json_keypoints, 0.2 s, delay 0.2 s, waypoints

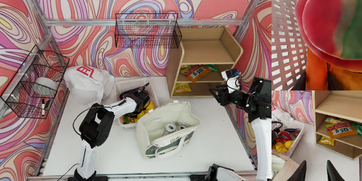R 322 -303 338, 82 38 -43, 42 -91 -1, 34. L 378 129 56, 40 39 -83, -2 -90 -43, 34. Camera -131 63 872, 65 0 -76, -1 -100 -1
{"right": {"points": [223.9, -349.2, 389.8, 310.9, -279.1, 338.6, 333.3, -327.7, 338.0]}, "left": {"points": [330.5, 82.1, 155.3, 377.7, 104.6, 44.0, 379.0, 153.0, 67.3]}}

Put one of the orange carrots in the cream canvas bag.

{"right": {"points": [224.0, -348.9, 389.3, 311.3, -279.0, 338.1, 333.8, -328.1, 337.9]}, "left": {"points": [329.7, 85.3, 157.5, 375.1, 114.0, 48.5, 375.7, 149.2, 64.9]}}
